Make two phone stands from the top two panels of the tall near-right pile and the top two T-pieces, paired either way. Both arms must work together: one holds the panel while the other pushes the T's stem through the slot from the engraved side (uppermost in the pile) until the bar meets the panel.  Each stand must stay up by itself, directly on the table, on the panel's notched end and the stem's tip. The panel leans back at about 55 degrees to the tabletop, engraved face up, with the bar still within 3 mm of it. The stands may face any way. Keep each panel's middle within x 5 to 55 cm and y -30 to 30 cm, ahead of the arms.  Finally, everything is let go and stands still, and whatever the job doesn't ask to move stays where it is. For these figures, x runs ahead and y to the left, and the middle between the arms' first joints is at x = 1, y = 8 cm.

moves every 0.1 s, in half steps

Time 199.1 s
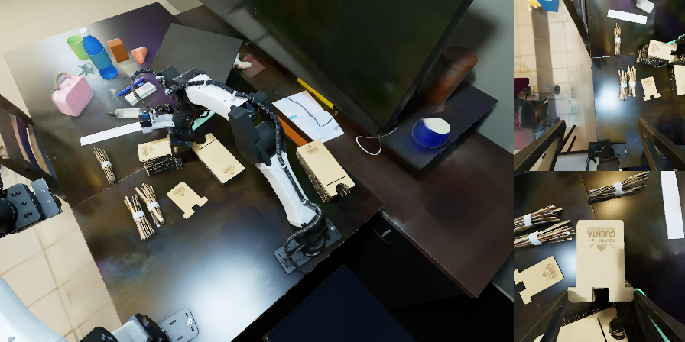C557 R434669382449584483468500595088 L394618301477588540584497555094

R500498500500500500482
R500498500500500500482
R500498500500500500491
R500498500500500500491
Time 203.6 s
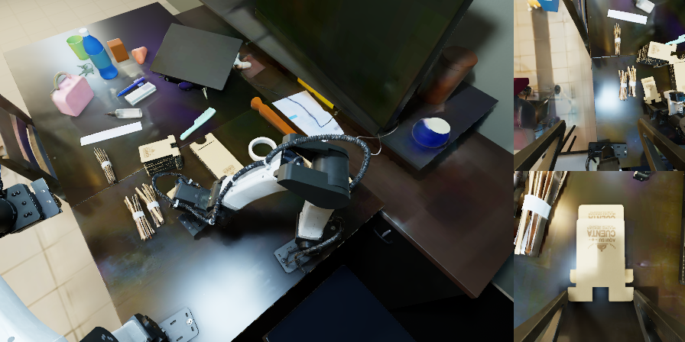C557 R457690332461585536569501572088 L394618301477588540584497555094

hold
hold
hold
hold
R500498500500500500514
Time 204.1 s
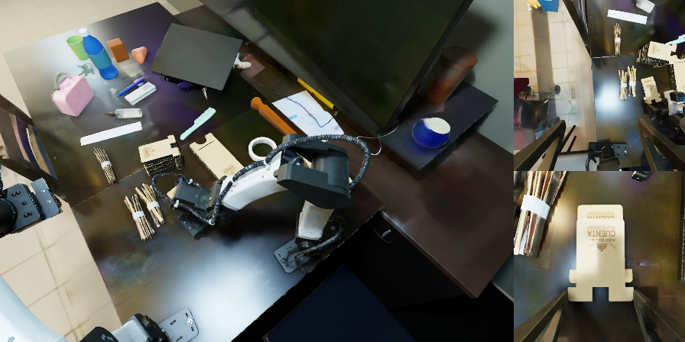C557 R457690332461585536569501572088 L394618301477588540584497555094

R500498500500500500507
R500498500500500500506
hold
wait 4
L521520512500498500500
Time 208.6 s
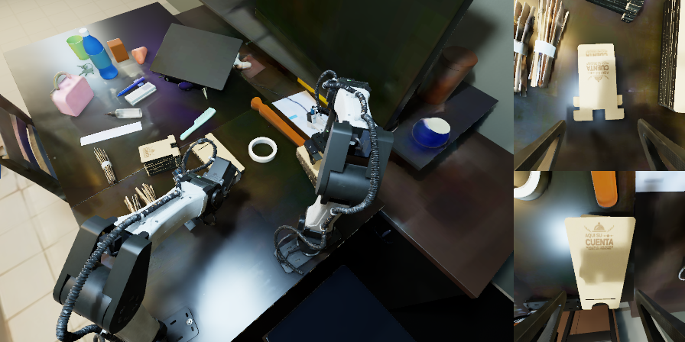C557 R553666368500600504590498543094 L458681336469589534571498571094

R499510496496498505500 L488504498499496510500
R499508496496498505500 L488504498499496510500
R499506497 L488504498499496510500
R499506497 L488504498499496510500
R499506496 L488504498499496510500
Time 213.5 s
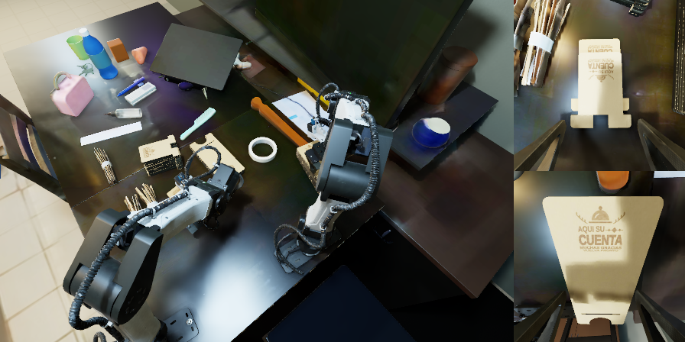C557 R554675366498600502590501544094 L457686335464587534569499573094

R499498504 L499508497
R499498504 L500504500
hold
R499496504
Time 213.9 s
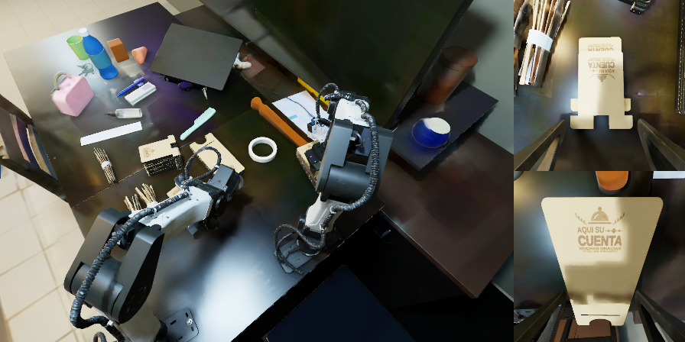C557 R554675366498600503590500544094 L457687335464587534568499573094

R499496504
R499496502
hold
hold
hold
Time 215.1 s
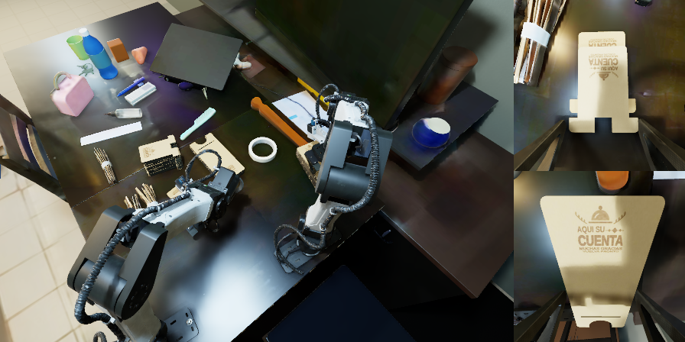C557 R554675366498600504590500544094 L457689335464587534568500573094

hold
hold
hold
hold
R500500500499500502491 L500498500500500500491
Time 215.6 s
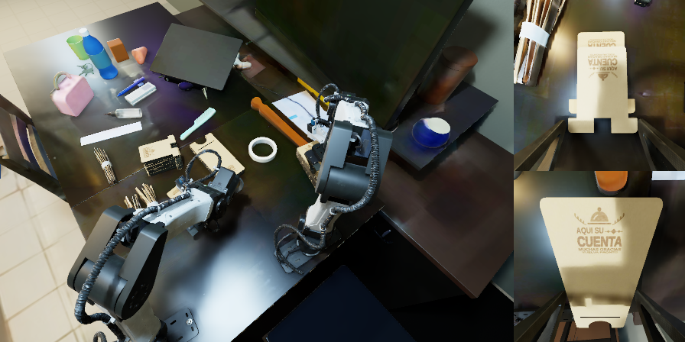C557 R554675366499600504590500544092 L457689335464587534568500573092

R500500500499500502491 L500498500500500500491
R500500500499500502482 L500498500500500500482
R498500499500500500482 L500498500500500500482
R498500499499500502491 L500498500500500500482
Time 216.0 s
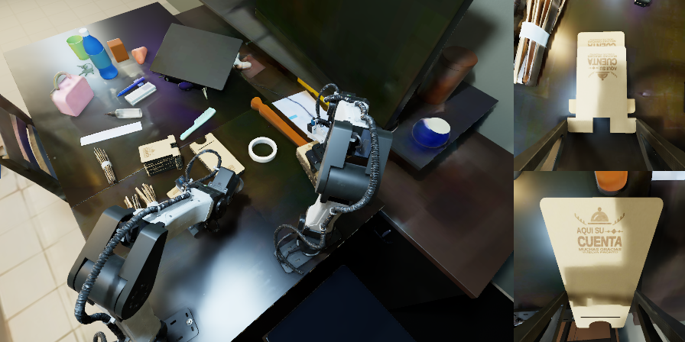C557 R554675366499600504590500544089 L457689335464587534568500573088

R498500499499500502491 L499498502500500500491
R500500500500500500491 L500498500500500500491
L500498500500500500491
R497500501499500502514 L501498503
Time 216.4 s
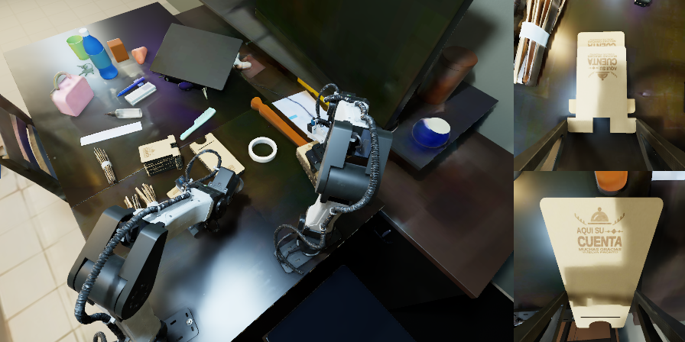C557 R554675366499600504590500544089 L457689335464587534568500573088

R498500499499500502506
R498500499500500500505
hold
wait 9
R502500501500500500491
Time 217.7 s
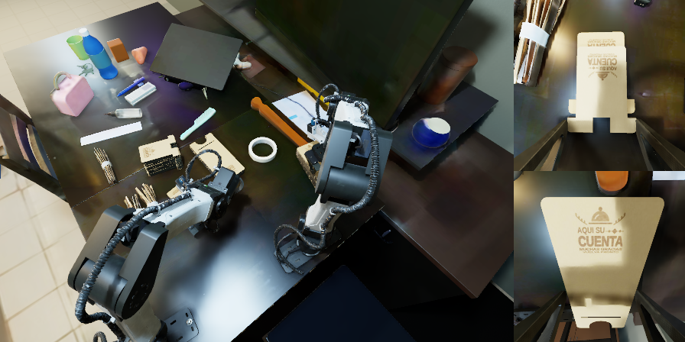C557 R554675366498600504590500544092 L457689335464587534568500573088

R502500501500500500491
R500500500498500499482
R499500502498500499482
R500500500498500499491
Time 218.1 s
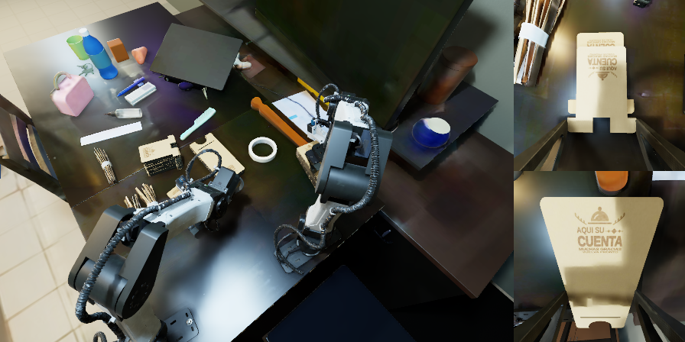C557 R554675366498600504590500544089 L457689335464587534568500573088

R502500501498500499491
R502500501500500500491
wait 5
R500452500 L500452500
R499404502 L500404500
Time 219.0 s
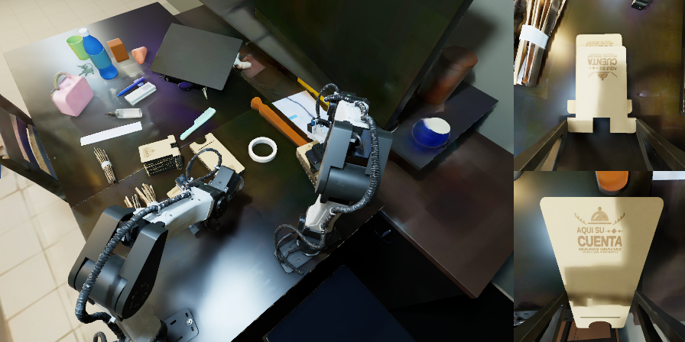C557 R554674366498600504590500544089 L457687336464587535568499573088

R478382520500510511490 L501382498506496489490
R454386533503522522490 L498378489512492479490
R430410528499532533490 L494392476513488471490
R414428527491538542490 L496406475510488465490
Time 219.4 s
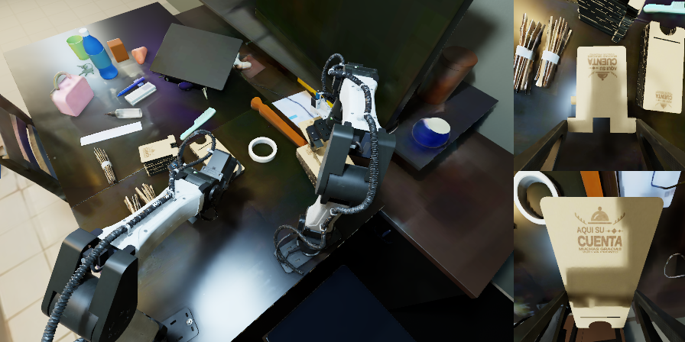C557 R550655374492599513593502536089 L459670338471586542566486574088

R412434532490540545490 L496412482512486462490
R413434541492542546490 L499410485514486460490
R411432540492544546490 L503406486515488459490
R411432540494544547490 L505404487517488457490
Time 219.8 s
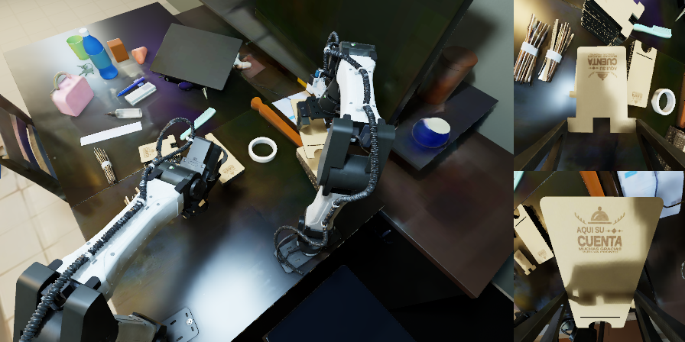C557 R538644382476596518596520519089 L458657338482586547556470577088

R407438535492544546490 L507402487517488457490
R404444531490544545490 L508404488517490457490
R398454525488544547490 L508402488518490455490
R396460522486546546490 L508404488518490455490
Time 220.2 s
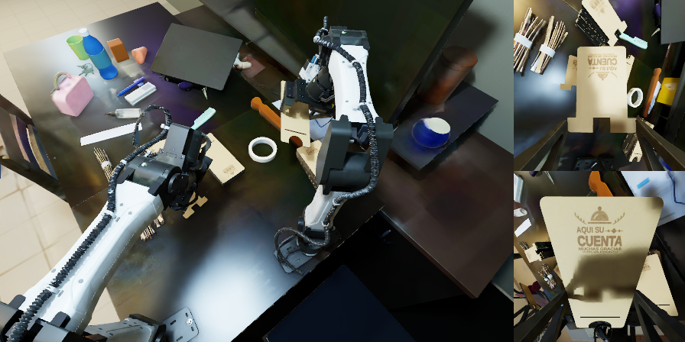C557 R524636385462590522592539500089 L458644338494584555544453577088

R393468515486546546490 L508402488518490455490
R391468514488546545490 L510400489520490456490
R388472504491546543490 L514400490520490456490
R386474497491546543490 L516400491523490455490
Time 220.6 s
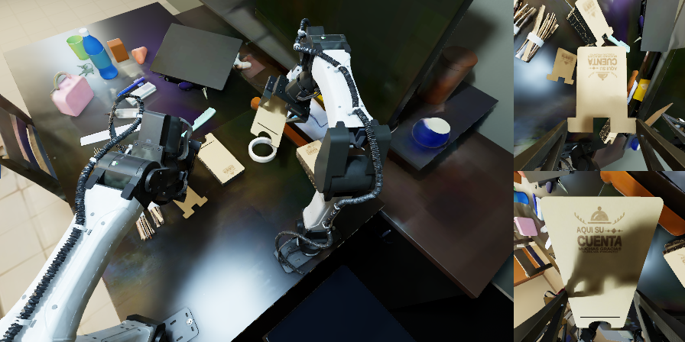C557 R508634384452585523582553478089 L459631339505578562528439574088

R384476497493546544490 L523404495523490455490
R383476501493548544490 L528406499523490455490
R383476507493548544490 L536410507525492454490
R384472509495548545490 L542410513527490454490
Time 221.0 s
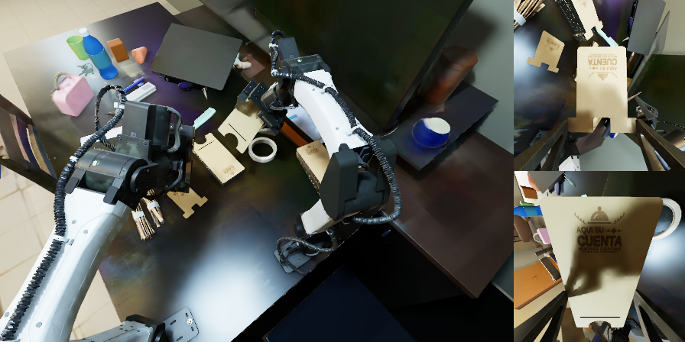C557 R491634379443578526566563459089 L462621340513572568510431571088

R385470514495550545490 L550410520530490453490
R388470515495552543490 L554400528534490453490
R389466520497554544490 L559396532537492451490
R389464520497554544490 L558396534537490451490
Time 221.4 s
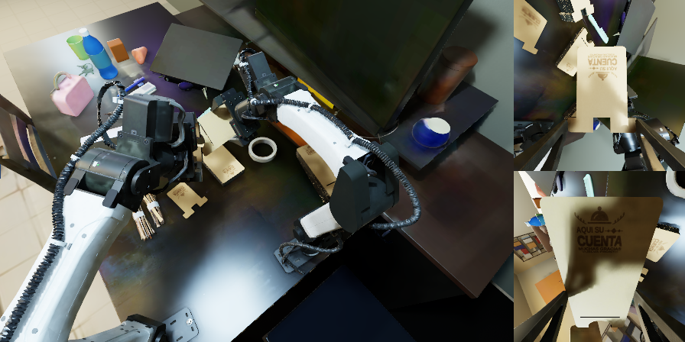C557 R473635375436571531547567442089 L468613343519562576492424565088

R409472523501544532490 L536436541528494463490
R430482524505534523490 L515476546520498475490
R451488529508526513490 L498504546514500486490
R461500526508520507490 L495526543507502492490
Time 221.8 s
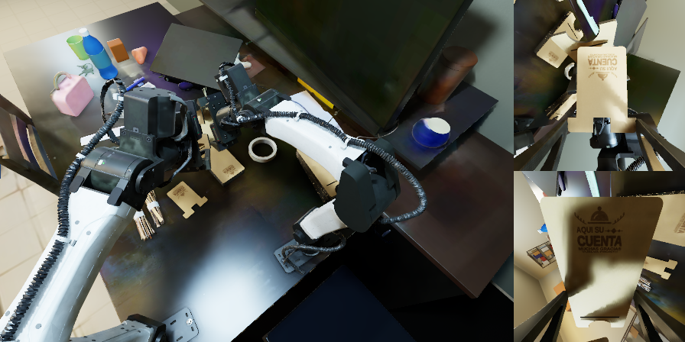C557 R463634374435566537533569435089 L470610348522555580482421559088

R468504525507514505490 L499526533505504493490
R472508524508512503490 L503516527506506494490
R479504524508508503490 L506504519508508494490
R481500523508506503490 L508498513508508494490
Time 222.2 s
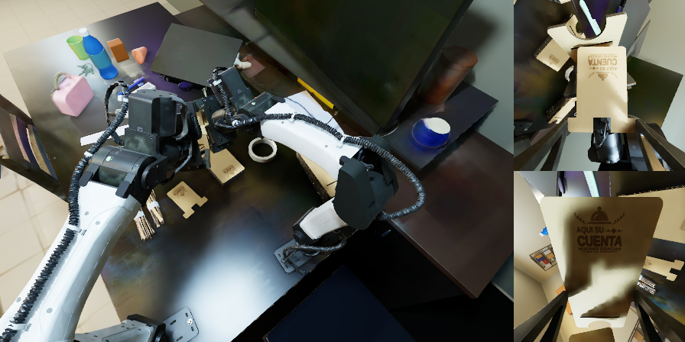C557 R461635374436567539531569434089 L469614351522556580481422560088

R484496522508506503490 L509498512508508494490
R484496522508504503490 L507500509506508496490
R484496522508504503490 L507500509506506496490
R482496519508504503490 L506500508506506496490
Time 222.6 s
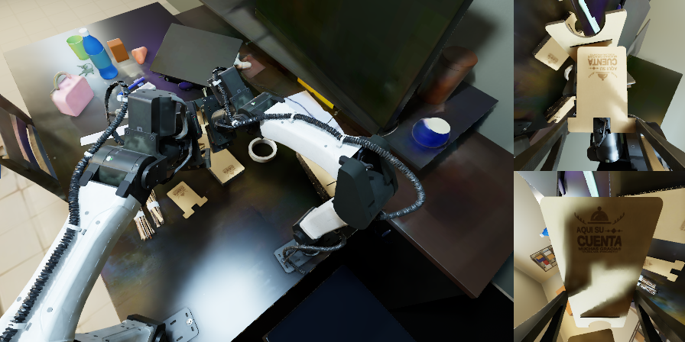C557 R461636374437567540531568434089 L469614351523556580481422560088

R482496519508504503490 L506500508506506496490
R482494519508504503490 L506500508506506496490
R484494520508502503490 L506500508506506496490
R484494520508502503490 L506500508506506496490
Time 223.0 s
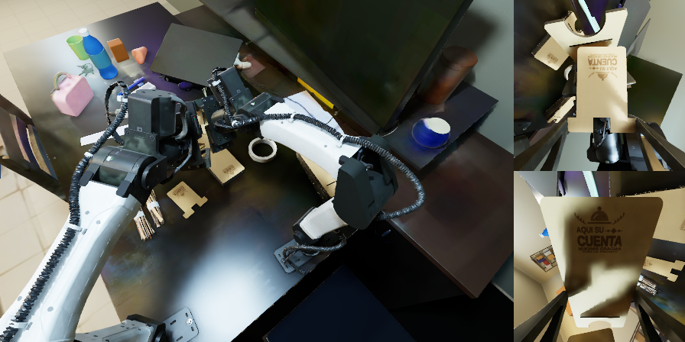C557 R461636374437567540531568434089 L469614351523555580481422559088

R484494520508502503490 L506498506505506498490
R484494520508502503490 L505494504507504498490
R484494520507502505490 L503492503504504499490
R485492518507502505490 L502496501
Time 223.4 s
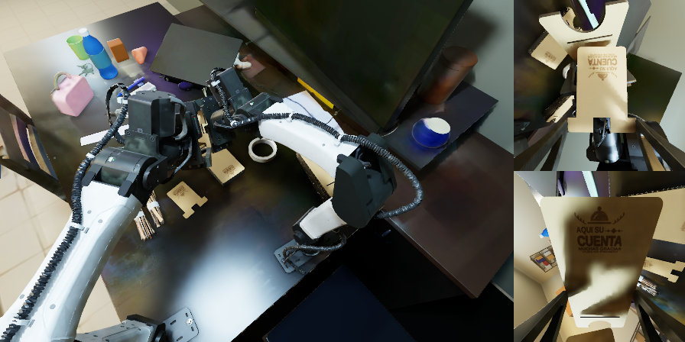C557 R461636374437567540531568434089 L470614352525554580480422559088

R488488517509502505490 L502494501
R488490515507502505490 L502494501
R488492515508502503490 L500494500
R489492513506502502490 L500494500
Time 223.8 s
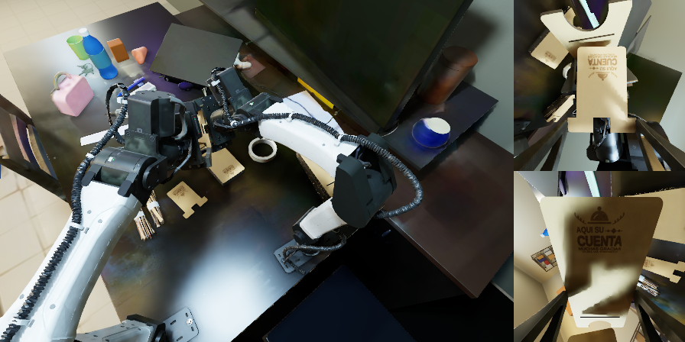C557 R461636375437566540530569434089 L470614352525554580480422559088

R489494513506502502490 L500494500
R489492513506502502490 L500494500
R489492513506502502490 L500494500
R489492513506502502490 L500494500
R489492513506502502490 L500494500
R489492513506502502490 L500494500
R489492513506502502490 L500496500
R492488510507502505490 L500496500
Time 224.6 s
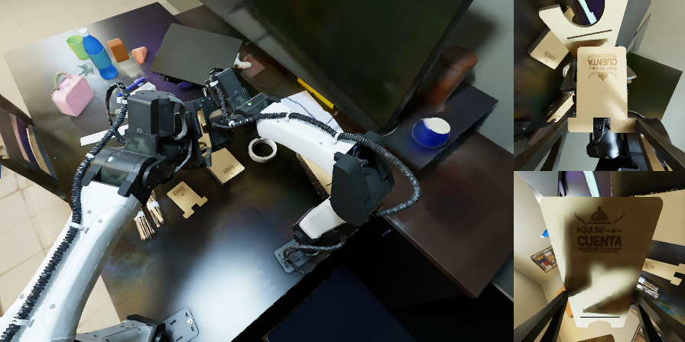C557 R460637376438566541530569434089 L470614352525554580481421559088

R495486507505500504490 L500496500
R496486505 L500496500
R497488503
R497488503
R497490503
R497488503
R497490503
R497488503
R497488503
R497490503
R497490503
R497490503
R497488503 L493502502
R497488503 L490508505
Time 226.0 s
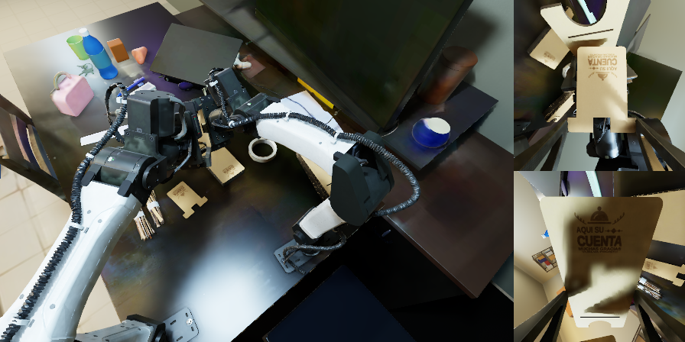C557 R460636376437566542530570435089 L469614352525553581481421558088

R497490503 L485512505503498499490
R497488503 L487518506
R497488503 L490524505
R497488503 L490520503
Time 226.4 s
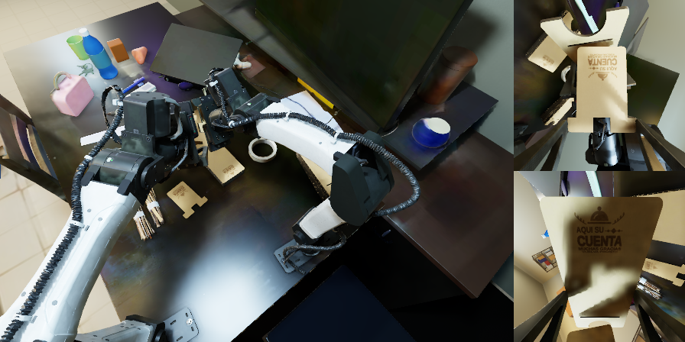C557 R460636376437566542530570435089 L467616354524553581480421557088

R497490503 L490516503
R497490503 L494516500
R497490503 L497512497
R499490504 L501510496
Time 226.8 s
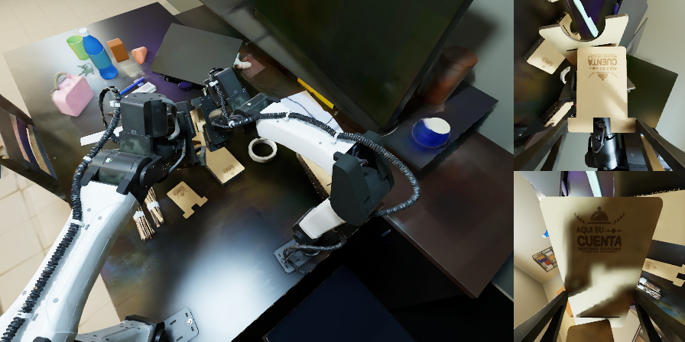C557 R460636376437566542530570435089 L466616354525552582480420557088

R497490503 L501510496
R497490501 L501510496
R499490504 L499512496
R499490502 L499512496
R497490501 L499510496
R499492502 L499506496
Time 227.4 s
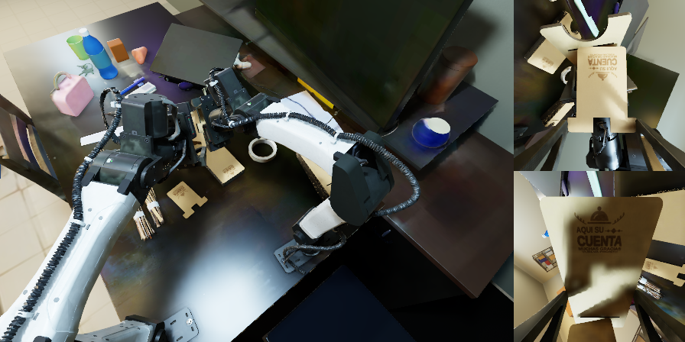C557 R460636376437566542530570435089 L466617354525552582480420557088

R499490502 L499506496
R499492502 L499506496
R499492502 L499506496
R499490502 L499506496
R497490501 L499504496
R497490501 L498502495
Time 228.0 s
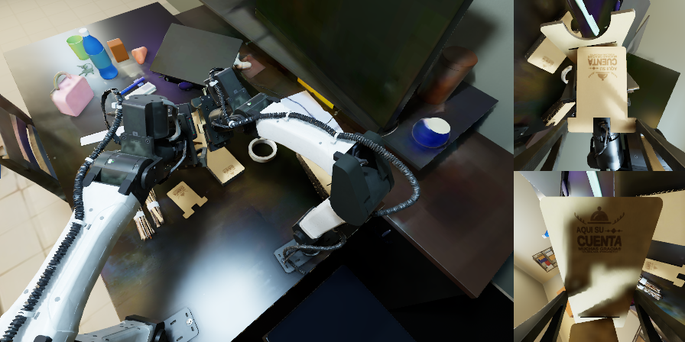C557 R460636376437566542530570435089 L467617354526552581480420557088

R497490501 L498502495
R497490501 L498500495
R497490501 L497500497
R497492501
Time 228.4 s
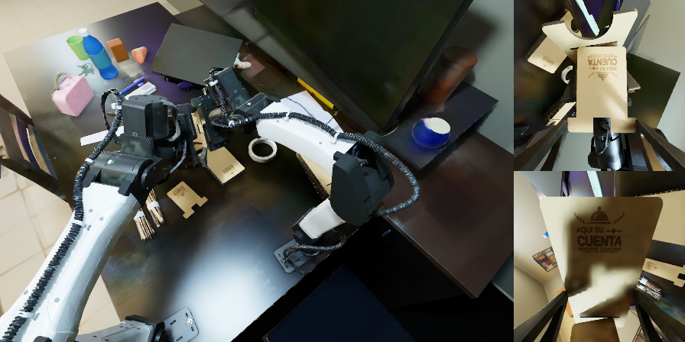C557 R460636376437565542530570435089 L467617354526552581480420557088

R497492501
R498494499 L497502497
R500496500 L497502497
R500496500 L497502497
L497502497
L497506497
L495510496
L495510496
